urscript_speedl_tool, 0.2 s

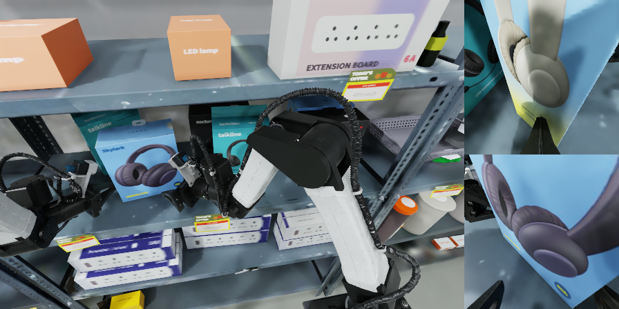R -169 491 443, -85 30 43, 45 0 89, 93. L -347 487 429, 53 26 81, 84 -3 -54, 0. Camera 547, 0 65 76, 100 0 0

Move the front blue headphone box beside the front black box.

speedl(in_tool([-0.036, -0.004, -0.125, -0.01, -0.02, 0.03]), a=5) # right
rq_move(1) # right
speedl(in_tool([-0.010, 0.111, 0.034, -0.04, 0.00, 0.01]), a=5) # left
rq_move(255) # left
